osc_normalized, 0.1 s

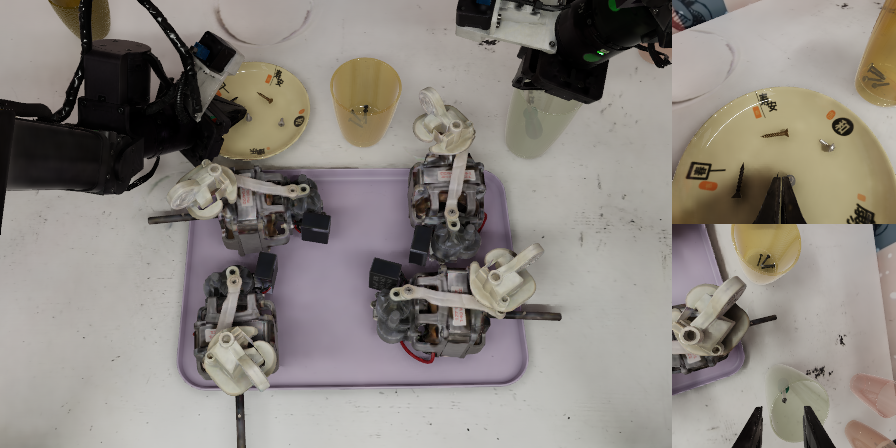R 440 -198 185, 34 26 -90, 93 -24 28, 26. L 500 121 23, 57 -62 -54, -74 -68 1, 0. Camera -2 1 728, 44 -1 -90, -1 -100 0

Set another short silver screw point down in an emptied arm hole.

[0.000, 0.000, 0.000, 0.000, 0.000, 0.000, 0.43, 0.009, -0.006, -0.002, 0.000, 0.000, 0.000, 0.99]
